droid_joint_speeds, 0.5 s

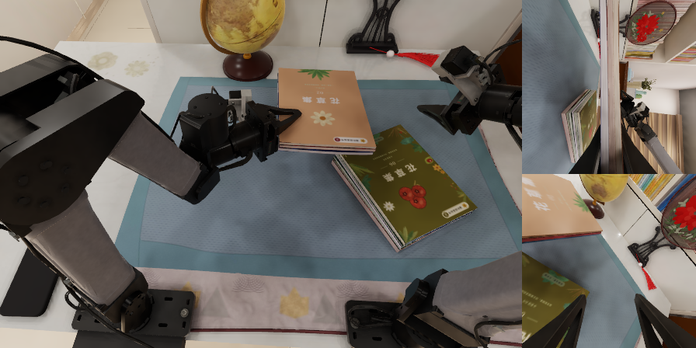R joints -30 91 58 -19 -49 -79, 392 -303 157, 73 47 -51, 69 -55 48, 67. L joints -28 102 29 68 28 -91, 338 -34 136, 55 -83 -11, 11 -6 99, 18. Camera -35 -2 548, 51 5 -86, 6 -100 -2

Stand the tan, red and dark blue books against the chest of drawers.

[0.20, 0.04, -0.27, 0.61, -0.26, -0.10, 0.27, 0.56, 0.29, 0.31, -0.05, 0.90, 0.04, 1.00]
